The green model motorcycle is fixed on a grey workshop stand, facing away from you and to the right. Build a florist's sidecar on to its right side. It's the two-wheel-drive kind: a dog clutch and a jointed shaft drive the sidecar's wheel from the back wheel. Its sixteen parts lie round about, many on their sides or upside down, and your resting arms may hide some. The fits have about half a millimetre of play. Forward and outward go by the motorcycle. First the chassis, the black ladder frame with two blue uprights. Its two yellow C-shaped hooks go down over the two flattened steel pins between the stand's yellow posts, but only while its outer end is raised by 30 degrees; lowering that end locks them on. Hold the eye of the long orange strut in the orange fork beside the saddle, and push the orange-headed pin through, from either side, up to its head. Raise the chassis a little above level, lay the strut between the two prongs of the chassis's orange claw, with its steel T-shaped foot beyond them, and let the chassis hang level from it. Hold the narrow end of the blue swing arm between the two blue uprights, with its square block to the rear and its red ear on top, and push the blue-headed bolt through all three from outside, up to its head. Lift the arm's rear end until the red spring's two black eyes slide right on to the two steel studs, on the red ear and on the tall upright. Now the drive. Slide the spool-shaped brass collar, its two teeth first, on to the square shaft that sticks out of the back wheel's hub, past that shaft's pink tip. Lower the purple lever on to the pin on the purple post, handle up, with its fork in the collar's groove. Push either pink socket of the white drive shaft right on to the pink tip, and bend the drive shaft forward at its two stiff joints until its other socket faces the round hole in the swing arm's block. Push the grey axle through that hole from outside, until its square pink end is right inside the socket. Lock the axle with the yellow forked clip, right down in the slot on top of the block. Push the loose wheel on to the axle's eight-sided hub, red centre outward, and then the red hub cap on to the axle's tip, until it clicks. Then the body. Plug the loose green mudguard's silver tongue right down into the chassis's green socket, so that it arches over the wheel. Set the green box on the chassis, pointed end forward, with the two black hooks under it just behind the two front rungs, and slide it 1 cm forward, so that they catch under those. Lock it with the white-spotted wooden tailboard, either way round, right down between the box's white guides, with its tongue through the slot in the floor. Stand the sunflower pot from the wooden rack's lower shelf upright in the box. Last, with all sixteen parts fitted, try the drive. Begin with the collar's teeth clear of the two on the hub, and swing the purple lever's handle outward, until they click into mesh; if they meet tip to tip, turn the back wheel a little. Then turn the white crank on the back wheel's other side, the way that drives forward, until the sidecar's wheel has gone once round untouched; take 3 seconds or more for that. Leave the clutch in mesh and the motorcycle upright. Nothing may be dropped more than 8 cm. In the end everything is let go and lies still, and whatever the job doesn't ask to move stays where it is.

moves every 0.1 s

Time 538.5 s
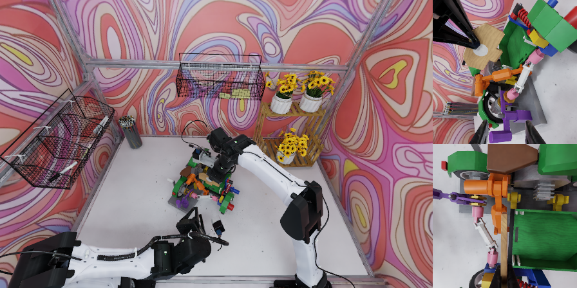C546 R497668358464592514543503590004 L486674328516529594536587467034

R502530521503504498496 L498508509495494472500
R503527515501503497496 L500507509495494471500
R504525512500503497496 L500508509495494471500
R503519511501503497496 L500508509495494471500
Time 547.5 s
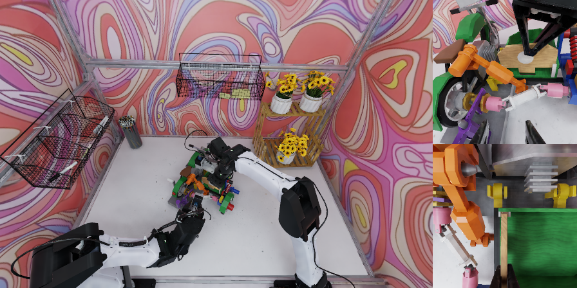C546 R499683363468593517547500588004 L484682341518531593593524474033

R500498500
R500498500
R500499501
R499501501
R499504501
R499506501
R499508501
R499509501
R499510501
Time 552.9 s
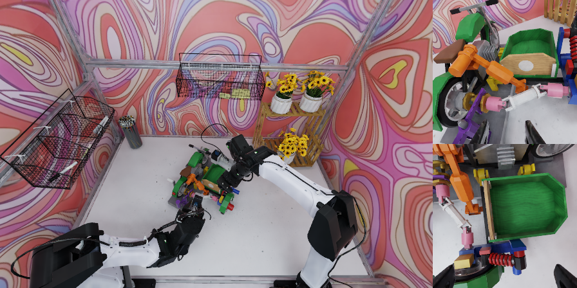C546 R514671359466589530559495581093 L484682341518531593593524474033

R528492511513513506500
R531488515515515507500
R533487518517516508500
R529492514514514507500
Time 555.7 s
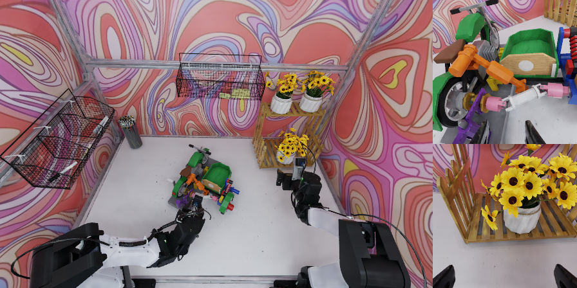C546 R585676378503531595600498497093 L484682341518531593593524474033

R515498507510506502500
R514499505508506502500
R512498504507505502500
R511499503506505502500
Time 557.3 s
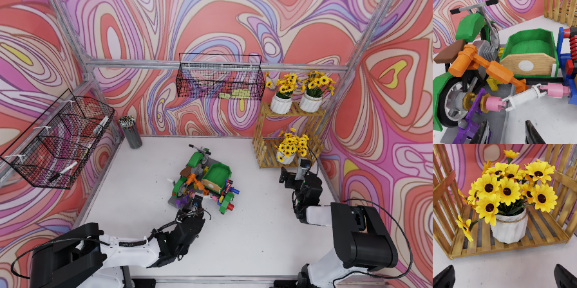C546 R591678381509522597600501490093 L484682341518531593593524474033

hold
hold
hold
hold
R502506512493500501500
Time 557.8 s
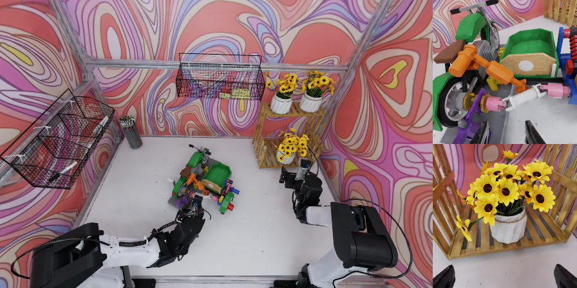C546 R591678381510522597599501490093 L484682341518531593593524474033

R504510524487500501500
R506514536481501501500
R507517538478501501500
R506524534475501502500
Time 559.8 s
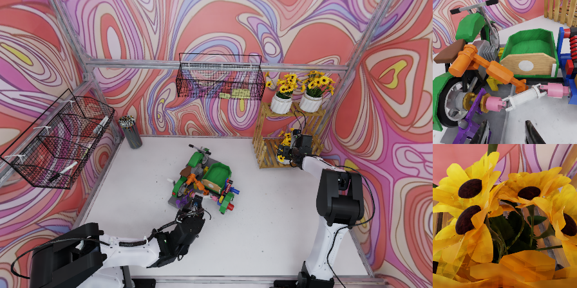C546 R597686416509562578599501487093 L484682341518531593593524474033

R500499505
R500499503
R499499502
R499499502
R499499502
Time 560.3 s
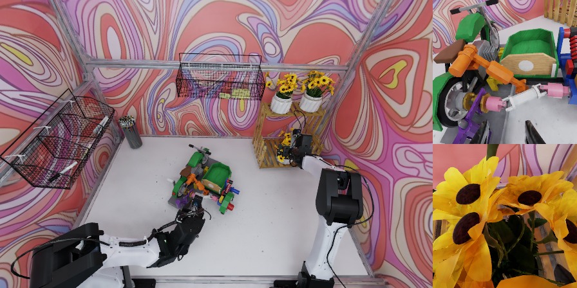C546 R597686416509562578599501487093 L484682341518531593593524474033

R499499502
R499499502
hold
hold
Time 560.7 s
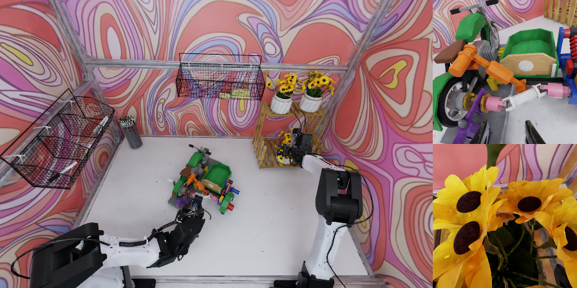C546 R597686417509562578599501487093 L484682341518531593593524474033

hold
hold
R500499501500500499460
R500499501501500499460
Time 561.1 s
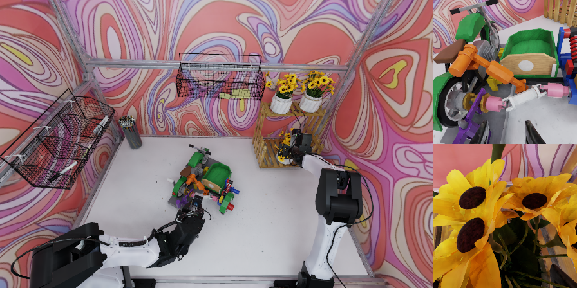C546 R597686417509563577599501488084 L484682341518531593593524474033

R500499501501500499460
R501499501501500499460
R501499501501500499460
R501499501
R501499501
R500499501
hold
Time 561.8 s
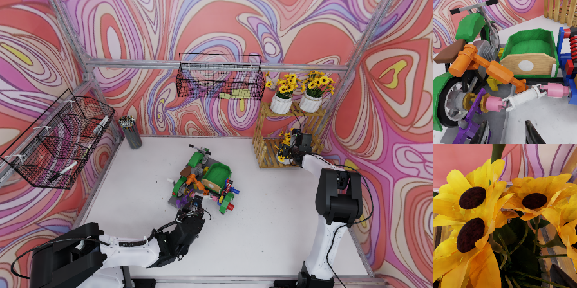C546 R597686417509563577599501488084 L484682341518531593593524474033

R501494498500500500490
R501490496499500500490
R500485494
R500480491
R499473490
R499467488501500500490
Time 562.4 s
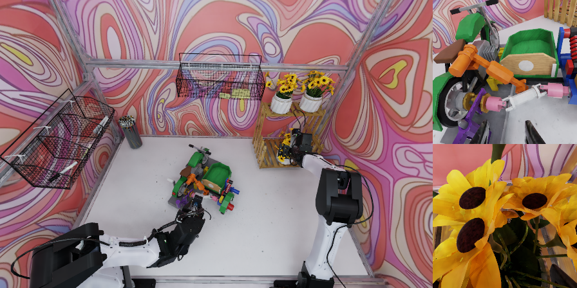C546 R597686416508564576599500489084 L484682341518531593593524474033

R499468490
R500468494503501500490
R500469497505501500490
R500469498506501500490
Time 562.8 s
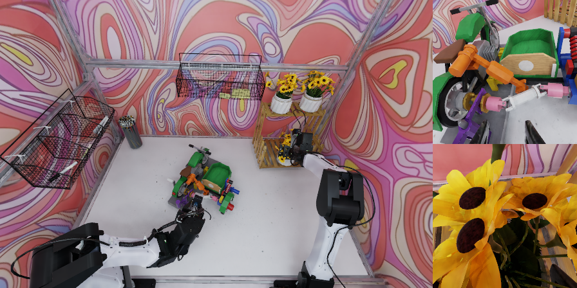C546 R597686414509566575599500489084 L484682341518531593593524474033

R500469499506501500490
R500469499506501500490
R500470500506500501490
R500474502506500501490
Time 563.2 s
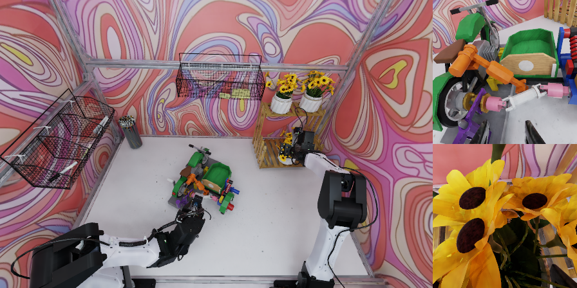C546 R597681413509565576599499488084 L484682341518531593593524474033

R499484503504500501490
R499494503
R499500503
R499500503
R499500503
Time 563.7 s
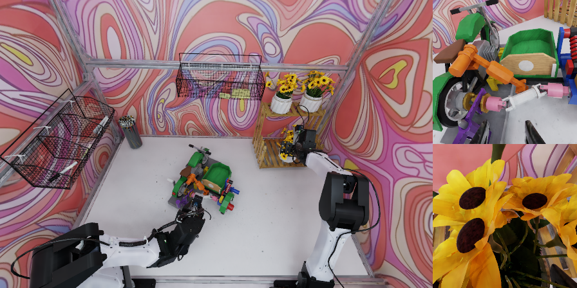C546 R597678413510563577599500488084 L484682341518531593593524474033

R500500503
R500500503
R500500503
R500501502
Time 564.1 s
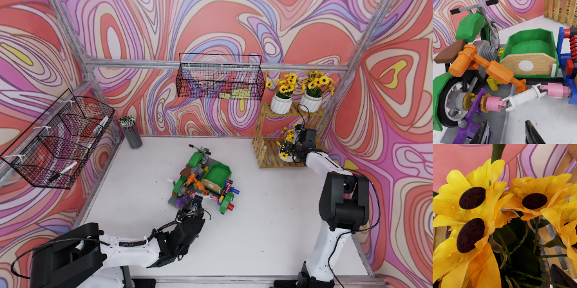C546 R597677413510562577599500488084 L484682341518531593593524474033

R500503501
R500505500
R500505500
R498504485
R497503471
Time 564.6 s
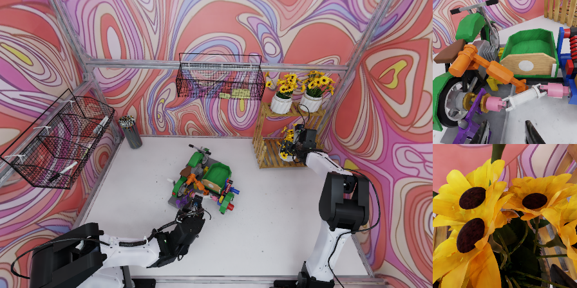C546 R597677414509562578599500488084 L484682341518531593593524474033

R497502468
R496493462
R496483462504500499490
R497483467504500499490
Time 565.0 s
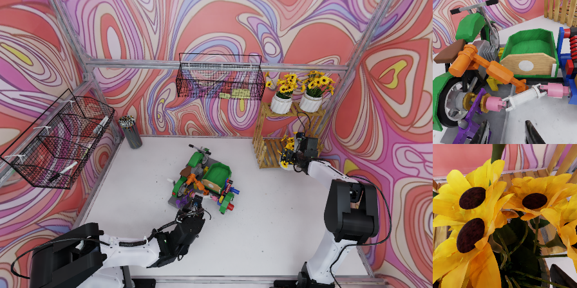C546 R595679401509565576599500488084 L484682341518531593593524474033

R497485465504500499490
R496489463503500499490
R497495465
R497483476501498500490
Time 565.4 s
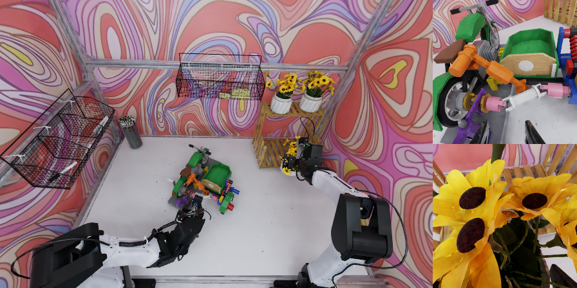C546 R594676391509563577599500488084 L484682341518531593593524474033

R497471487501496500490
R488454486500492499490
R480438485500488499490
R466430485501485498490
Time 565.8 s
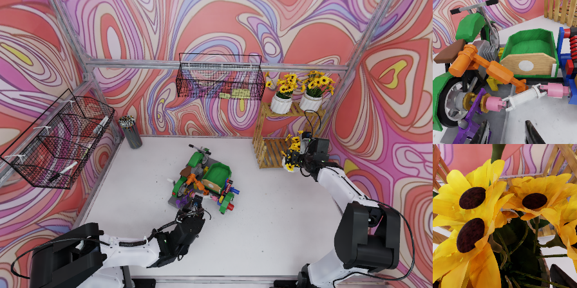C546 R592663390505562579600501493084 L484682341518531593593524474033

R455433483500483498490
R441450480497481499490
R434466478494481499490
R439482479493484499490
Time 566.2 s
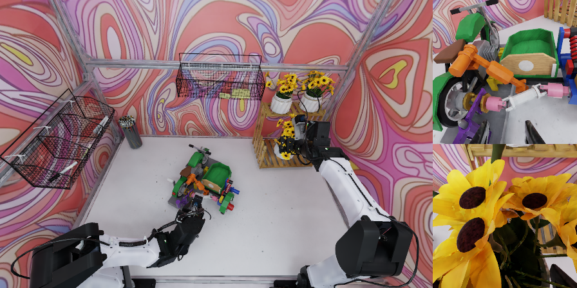C546 R575643389491558581600501510084 L484682341518531593593524474033

R447489481494487498490
R454492484495489498490
R470496488496493498490
R469498491497493498490
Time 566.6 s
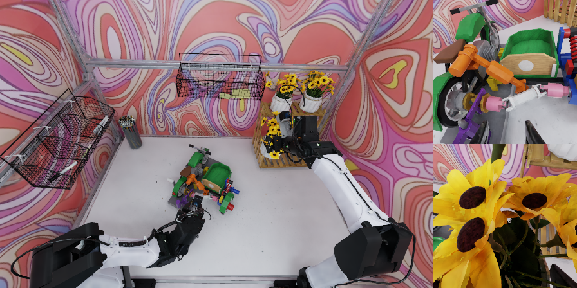C546 R560638386481560578597501523084 L484682341518531593593524474033

R466502493497493498490
R457504494496492498490
R465505495497494498490
R466507496497494499490
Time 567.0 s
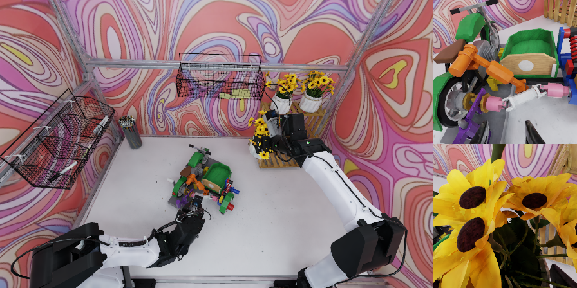C546 R547637385474561575595501532084 L484682341518531593593524474033

R467510496497494498490
R461511497498493498490
R467510496498494498490
R467513497499494499490
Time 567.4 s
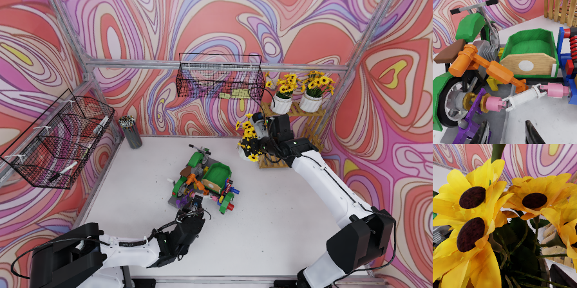C546 R536641384469563571592501539084 L484682341518531593593524474033

R468514499500495499490
R461517500501493499490
R468515500501494499490
R469517501502494500490
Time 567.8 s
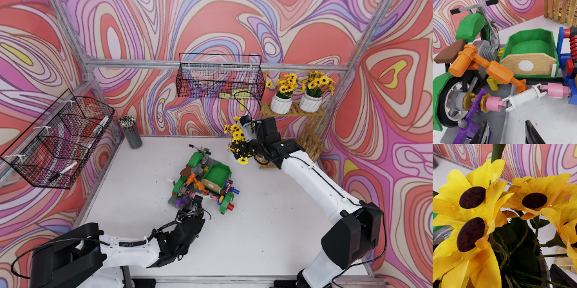C546 R525644383464562569589501546084 L484682341518531593593524474033

R471518503503494501490
R472523502502494500490
R473528500500493499490
R479529498499494498490
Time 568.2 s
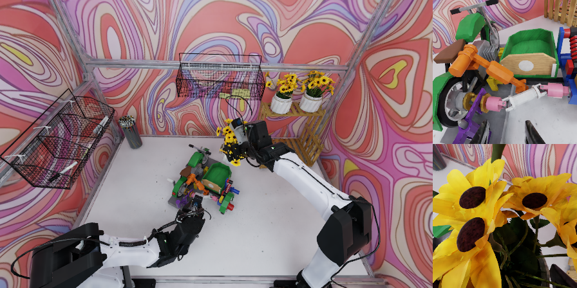C546 R519647385460561569587501549084 L484682341518531593593524474033

R483527498499495498490
R484524497500495499490
R484524497500494499490
R485524496500494499490
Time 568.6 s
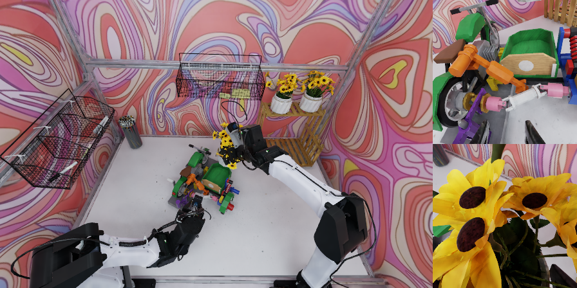C546 R515653385458561567585501552084 L484682341518531593593524474033

R486525497500495498490
R487525497500495498490
R487525497500496498490
R489526496500497498490
